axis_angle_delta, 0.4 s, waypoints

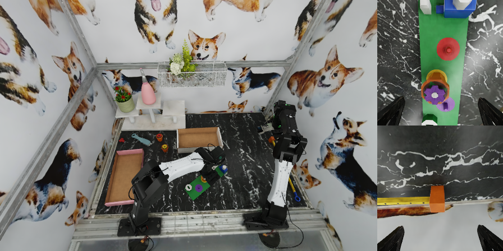R 474 -508 89, 4 -26 -96, 100 -2 5, 91. L 217 -36 82, 12 -16 -98, -81 -59 0, 90. Camera -121 78 895, 65 -3 -76, -4 -100 0

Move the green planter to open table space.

right position: -0.5 0.0 0.3; rotation: -0.08 0.94 0.34 1.0; gripper: 9.1
left position: -0.3 -0.1 -0.3; rotation: 0.02 0.16 0.99 0.6; gripper: 9.1
